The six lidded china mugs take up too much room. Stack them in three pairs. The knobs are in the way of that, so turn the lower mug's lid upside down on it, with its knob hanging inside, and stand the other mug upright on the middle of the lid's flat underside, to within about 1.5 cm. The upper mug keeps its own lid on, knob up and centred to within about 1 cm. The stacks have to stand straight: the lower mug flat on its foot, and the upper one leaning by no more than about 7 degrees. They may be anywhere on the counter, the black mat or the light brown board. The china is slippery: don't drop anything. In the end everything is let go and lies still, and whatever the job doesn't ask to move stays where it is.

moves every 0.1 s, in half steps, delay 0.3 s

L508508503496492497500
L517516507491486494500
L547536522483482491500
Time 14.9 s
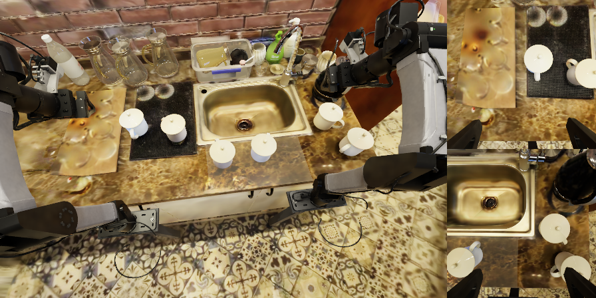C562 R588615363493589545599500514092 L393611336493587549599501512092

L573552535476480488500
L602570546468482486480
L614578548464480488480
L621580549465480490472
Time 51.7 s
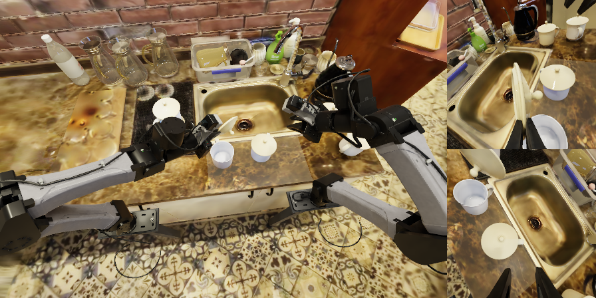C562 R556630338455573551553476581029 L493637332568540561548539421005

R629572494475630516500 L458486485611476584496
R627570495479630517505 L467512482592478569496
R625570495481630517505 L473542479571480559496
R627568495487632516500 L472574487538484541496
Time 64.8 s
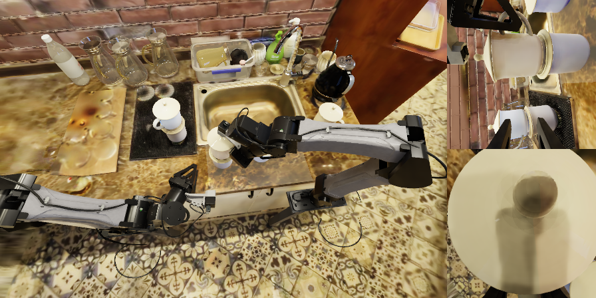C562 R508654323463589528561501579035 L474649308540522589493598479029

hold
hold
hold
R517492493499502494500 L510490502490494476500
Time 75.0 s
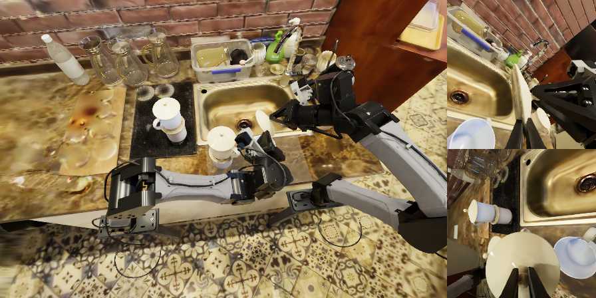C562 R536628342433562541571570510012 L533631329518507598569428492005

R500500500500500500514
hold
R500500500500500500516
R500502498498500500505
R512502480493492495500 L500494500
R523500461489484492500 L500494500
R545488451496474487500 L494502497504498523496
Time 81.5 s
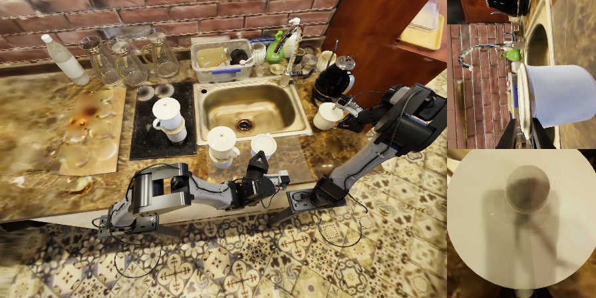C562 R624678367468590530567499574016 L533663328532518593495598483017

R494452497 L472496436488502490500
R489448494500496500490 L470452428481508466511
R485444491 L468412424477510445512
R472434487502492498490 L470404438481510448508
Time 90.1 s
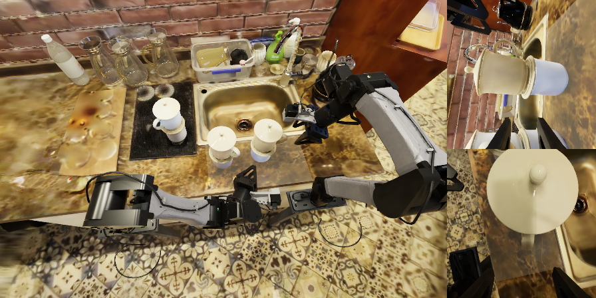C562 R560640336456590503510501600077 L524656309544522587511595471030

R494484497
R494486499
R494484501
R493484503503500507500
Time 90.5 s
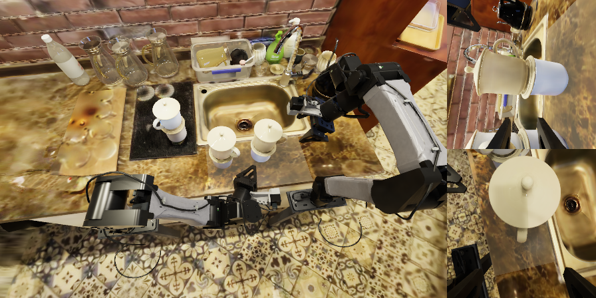C562 R561637336456590505510500599091 L524656309544522587511595471030

R493486503
R493490503
R492494501
R494494499
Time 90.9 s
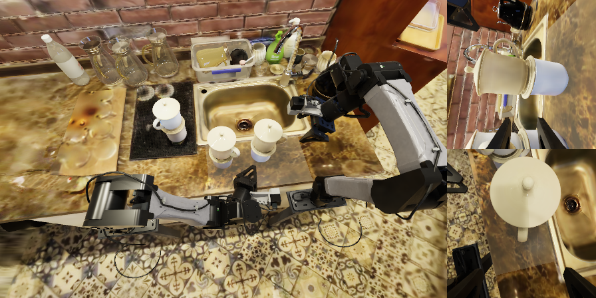C562 R561636336456590505510499599091 L524656309544522587511595471030

R496496499
hold
hold
hold
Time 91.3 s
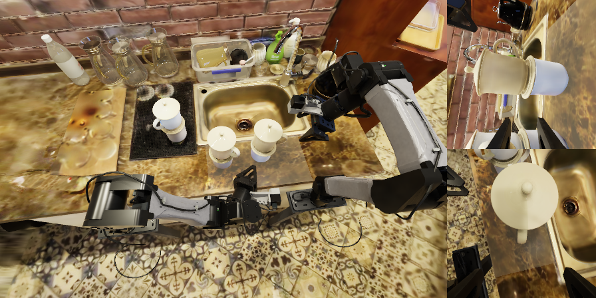C562 R560635336454589505510499599091 L524656309544522587511595471030

hold
hold
hold
hold
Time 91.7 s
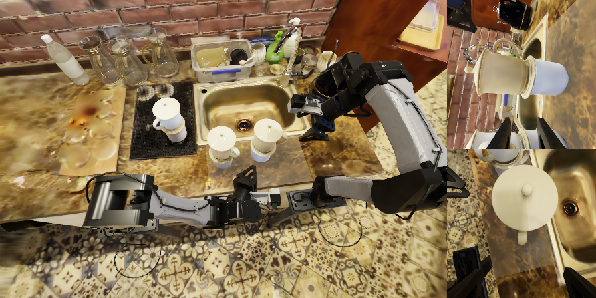C562 R560635336453588505510499599091 L524656309544522587511595471030

hold
hold
hold
hold
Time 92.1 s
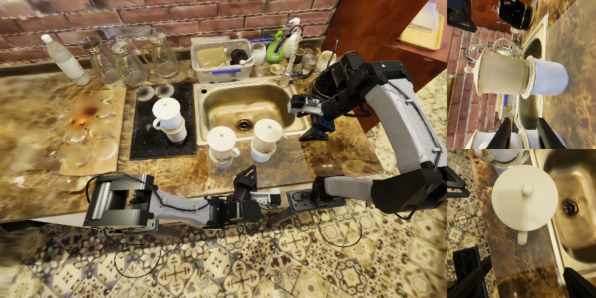C562 R560635336453588505510499599091 L524656309544522587511595471030

hold
hold
hold
hold
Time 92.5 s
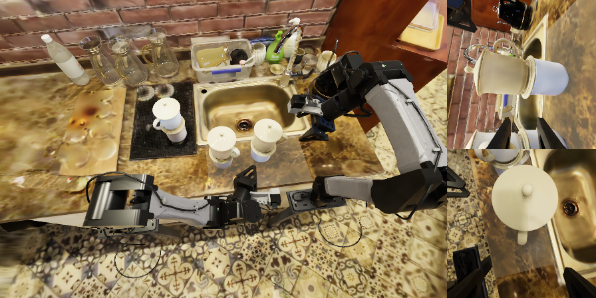C562 R560635336453588505510499599091 L524656309544522587511595471030

done
